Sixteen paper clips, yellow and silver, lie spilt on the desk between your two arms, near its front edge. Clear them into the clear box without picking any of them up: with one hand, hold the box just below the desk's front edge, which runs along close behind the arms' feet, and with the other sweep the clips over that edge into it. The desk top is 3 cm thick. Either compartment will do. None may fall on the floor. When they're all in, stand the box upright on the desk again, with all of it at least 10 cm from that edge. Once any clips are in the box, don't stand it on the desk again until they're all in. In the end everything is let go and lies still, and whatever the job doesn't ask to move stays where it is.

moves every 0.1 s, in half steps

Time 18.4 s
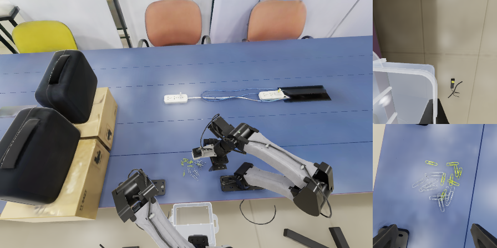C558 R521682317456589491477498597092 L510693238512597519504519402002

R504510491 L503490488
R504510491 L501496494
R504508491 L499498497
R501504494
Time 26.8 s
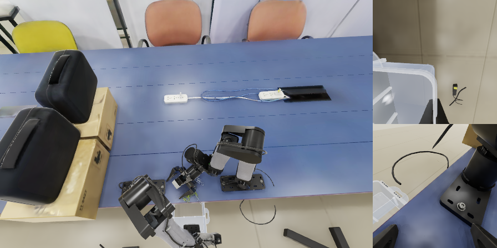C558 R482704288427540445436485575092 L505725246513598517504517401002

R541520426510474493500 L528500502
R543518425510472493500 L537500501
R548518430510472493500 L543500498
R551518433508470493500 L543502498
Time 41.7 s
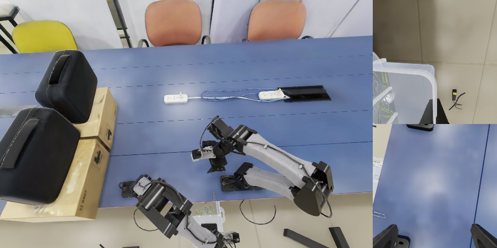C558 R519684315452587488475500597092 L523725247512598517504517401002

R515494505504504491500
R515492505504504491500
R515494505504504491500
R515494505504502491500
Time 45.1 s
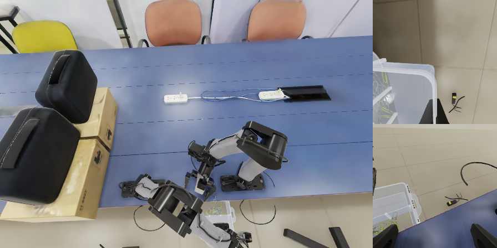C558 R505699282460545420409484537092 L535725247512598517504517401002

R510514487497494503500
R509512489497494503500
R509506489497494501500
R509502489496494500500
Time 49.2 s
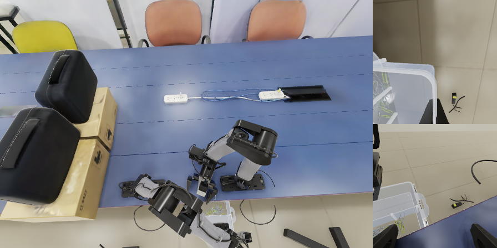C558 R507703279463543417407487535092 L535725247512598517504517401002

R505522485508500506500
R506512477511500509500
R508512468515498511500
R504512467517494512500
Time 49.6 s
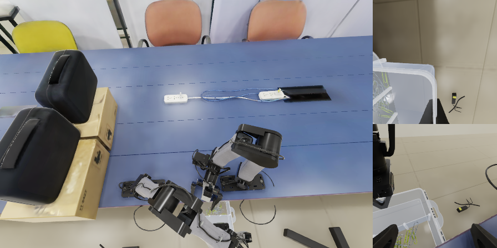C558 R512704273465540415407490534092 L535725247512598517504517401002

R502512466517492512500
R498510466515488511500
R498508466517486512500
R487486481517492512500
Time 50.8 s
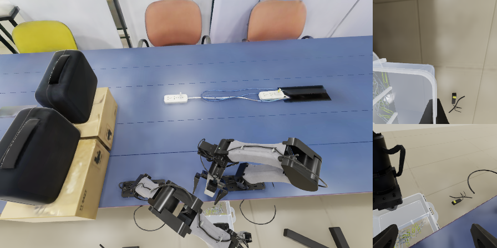C558 R515687279458548423410491543092 L535725247512598517504517401002

R515496558521534472500
R512498560522536471500
R508498563520538470500
R507498567521542468500
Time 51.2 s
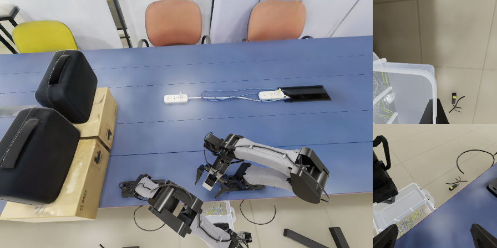C558 R517686286451558435419497558092 L535725247512598517504517401002

R507498567521544468500
R506496569521544468500
R507496571521546468500
R505496575521546468500
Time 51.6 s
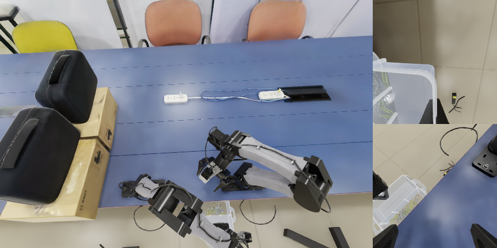C558 R518685294448568449432503573092 L535725247512598517504517401002

R506496578523548469500
R506494578525550470500
R505494579524550471500
R503492565521538479500
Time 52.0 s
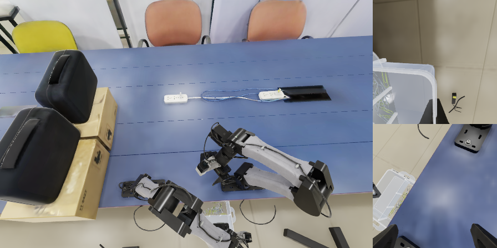C558 R520685302450578463448507585092 L535725247512598517504517401002

R503492565522538481500
R501490564521536483500
R500488566523534484500
R497486560522528490500
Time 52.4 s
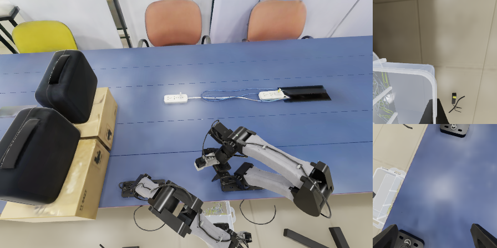C558 R521685306453583471459509591092 L535725247512598517504517401002

R496488556522526490500
R495488555521526492500
R494484557521524492500
R490482559523524493500
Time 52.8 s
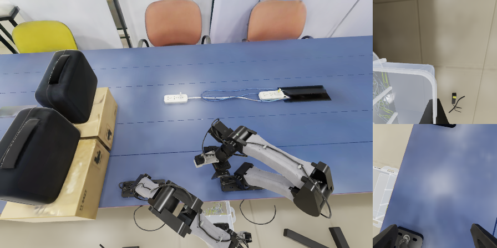C558 R522685309455586477468509594092 L535725247512598517504517401002

R490482559523524493500
R491484553521520497500
R489486548521516498500
R489484543520512500500
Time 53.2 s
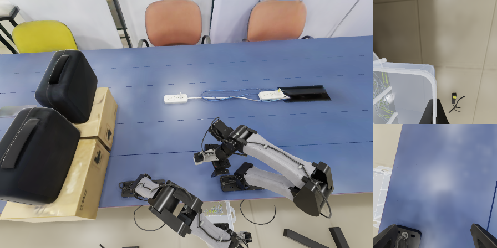C558 R523685311457588481474508596092 L535725247512598517504517401002

R488484541521510503500
R486484540520508505500
R484482539520508505500
R487484538518508504500
R487484538518508504500
R487484538518508504500
R485484537518508504500
R485482537518508504500
R487484538518508504500
R487484538518508504500
R487482538518508504500
R500500500500500500500
hold
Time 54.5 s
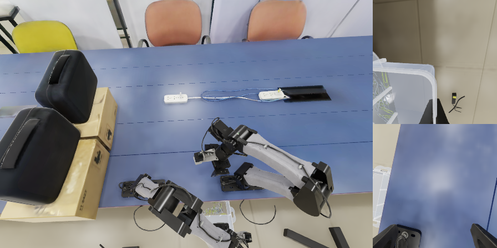C558 R523685311458589481474509596092 L535725247512598517504517401002

hold
R497500507
R496500509
R496500509
R514490533508512502500 L501500478
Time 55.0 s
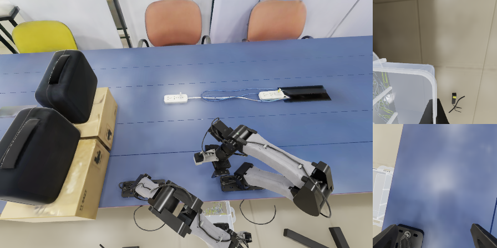C558 R523685310458588479475510596092 L535725247512598517504517401002

R531482556508524502500 L502502457
R530480554510522502500 L504500458
R533470557513520501500 L499494449
R535464562514518502500 L493488448
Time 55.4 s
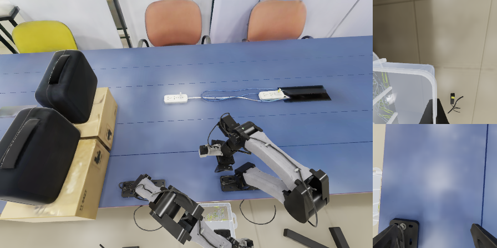C558 R528685316457589485488511599092 L536726242513598516502516401002

R540462571514524502500 L493486448
R544462571513524500500 L482466463
R547462570513522500500 L467446481
R546464567514522498500 L462436496503494503498
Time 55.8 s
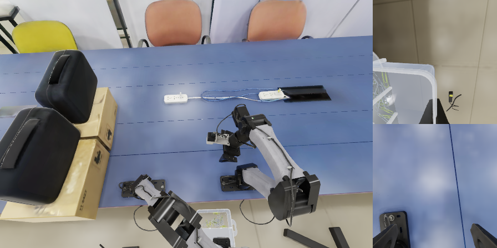C558 R537680328455589497509508599092 L533724235511598518502518402002

R548464568514522498500 L464412497
R550464569514524498500 L466390493495496496498
R550464569514524498500 L469384490494496493498
R551464572515526496500 L464386492494496495498
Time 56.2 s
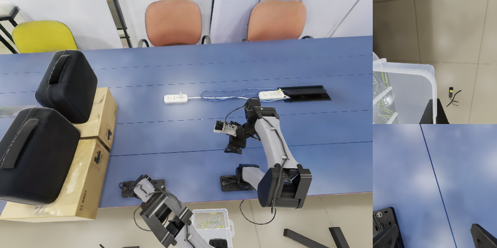C558 R544677336455589505522506597092 L529715234511598518502518402002

R554462575513526495500 L457394498
R552462574513526495500 L458404501
R551466572513526495500 L455398508
R549468566513526495500 L454392514
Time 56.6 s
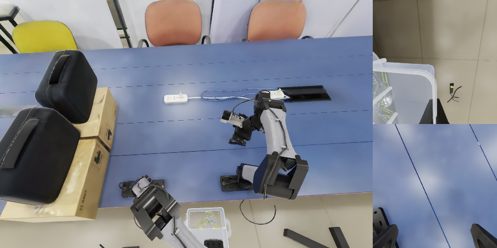C558 R552673345456589513537505593092 L523703235511598519503519402002

R544470562514524493500 L458396516495498496498
R532476550514518493500 L461418542
R522482539512512492500 L463444567
R516484532511508494500 L463462586
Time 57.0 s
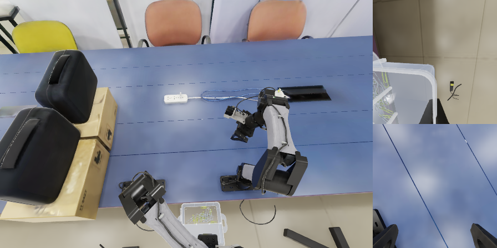C558 R555671348457589516542504591092 L517693240512598518503518402002

R516484532511508494500 L470472594
R517484530511508494500 L481474595
R517484530512508492500 L485478590495502496498
R515484529512508492500 L496480556494504493498
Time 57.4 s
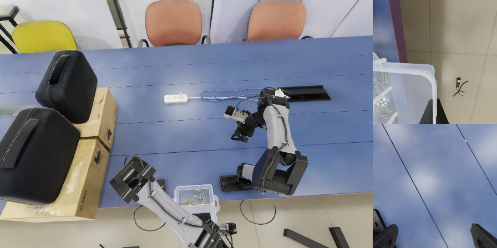C558 R555672349457589516543504590092 L512692256508598521506520402002

R515484529512508492500 L501482551493506492498
R515484529512506492500 L500484557492506490498
R515484529512506492500 L495486579493504490498
R515484529512506492500 L498482556492504490498
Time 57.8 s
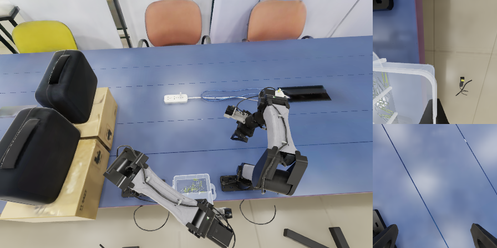C558 R555672349457589516543504590092 L510692266507598520506520402002

R515484529512506492500 L503484552492506490498
R515484529512506492500 L503490556492508490498
R515484529512506492500 L500494572493506490498
R514488526511506494500 L501492580493506490498
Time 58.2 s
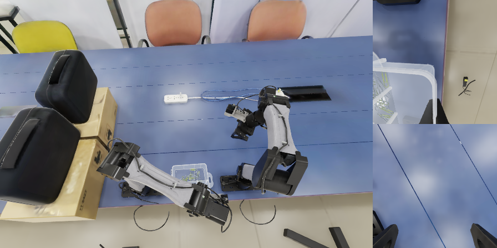C558 R555670351458589519544501590092 L508692279506598520507520402002

R512494517507504494500 L505492575492508488498
R509498509504502495500 L507496571492510488498
R509500504 L509498570492512488498
R509500504 L512500569492512488498
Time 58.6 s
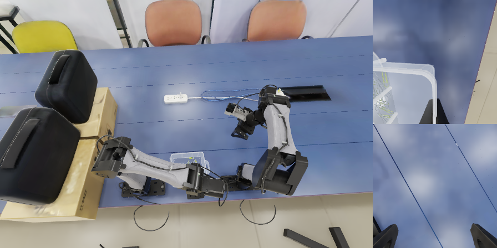C558 R556670352459589521544500590092 L507693292506598520508519402002

R507500503 L516500567493512486498
R507500503 L517504563493512486498
R507500503 L518508557494512484498
R508500502 L520508549494512484498
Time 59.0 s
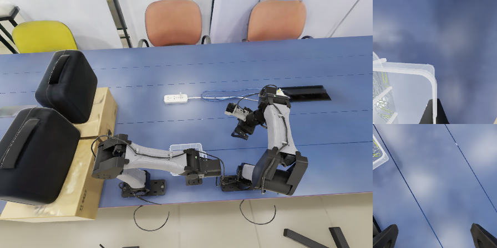C558 R556670352459589521544500590092 L505695304504598518508518402002

R508500502 L523502531497512483498
R508500502 L527508513497512483498
R507500503 L528516502497510483498
R507500503 L524522500496506485498
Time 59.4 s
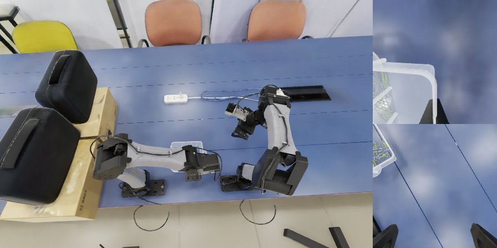C558 R556670352459589521545500589092 L505698309505598518504518402002

R505500503 L524522500496504485498
R506500501 L524516500496504485498
R506500501 L525516498495502487498
R506500501 L523516497495502487498
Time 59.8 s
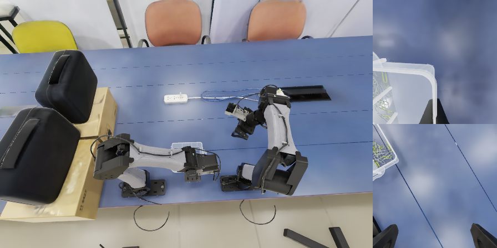C558 R556670352459589521545499589092 L505701309507598518504517402002

R506500501 L523518497497502488498
R506500501 L521520498497502488498
R505500503 L521512497497502488498
L523506497497502488498
